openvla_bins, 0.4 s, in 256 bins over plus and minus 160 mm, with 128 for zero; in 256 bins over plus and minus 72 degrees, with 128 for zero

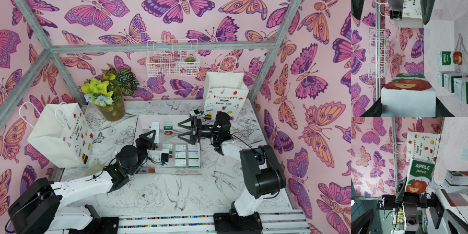R 22 61 813, -100 -1 2, 1 60 80, 92. L -95 85 818, 45 -61 65, -3 72 70, 50. Camera 919, -1 -62 -78

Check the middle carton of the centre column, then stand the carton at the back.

128 129 128 128 128 128 254 128 128 128 128 128 128 110
